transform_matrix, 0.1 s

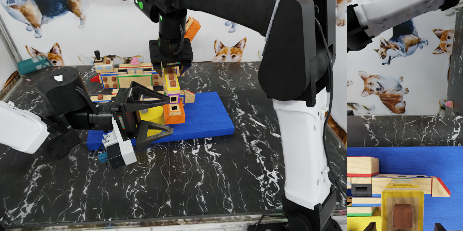R 378 -57 185, 35 3 -93, 9 -100 0, 51. L 166 -37 210, -13 -99 4, 4 -5 -100, 82. Camera -158 -35 505, 74 -4 -67, -6 -100 0
right matrix: 0.931 0.087 0.355 0.378 0.081 -0.996 0.031 -0.057 0.356 0.000 -0.935 0.185; gripper: 0.051
left matrix: -0.991 0.038 -0.130 0.166 0.128 -0.050 -0.991 -0.037 -0.044 -0.998 0.045 0.210; gripper: 0.082

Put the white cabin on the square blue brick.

right matrix: 0.931 0.086 0.355 0.378 0.081 -0.996 0.031 -0.057 0.357 0.000 -0.934 0.187; gripper: 0.052
left matrix: -0.991 0.038 -0.129 0.166 0.127 -0.049 -0.991 -0.037 -0.044 -0.998 0.043 0.211; gripper: 0.083
